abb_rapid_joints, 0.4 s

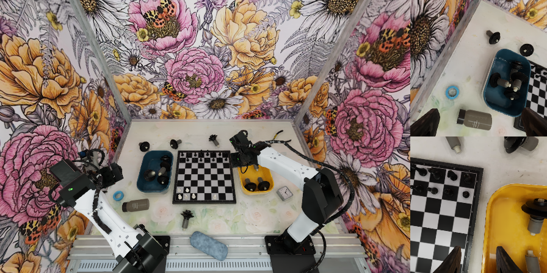R joints 33 97 75 -44 10 22, 348 -109 124, 42 6 -90, 16 -99 0, 42. L joints 51 56 64 -64 29 16, 207 435 255, 69 9 -72, 35 -91 22, 92. Camera -129 61 887, 64 -1 -77, 0 -100 1
T_ROB_R: MoveAbsJ [33.5,96.7,74.6,-44.1,10.2,22.5], vmax, fine, tool0;
T_ROB_R: g_MoveTo 42.0;
T_ROB_L: MoveAbsJ [51.2,55.6,64.5,-63.8,28.5,16.3], vmax, fine, tool0;
T_ROB_L: g_MoveTo 92.2;

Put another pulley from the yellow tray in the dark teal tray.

T_ROB_R: MoveAbsJ [25.9,94.6,69.3,-46.9,13.5,10.1], vmax, fine, tool0;
T_ROB_R: g_MoveTo 42.8;
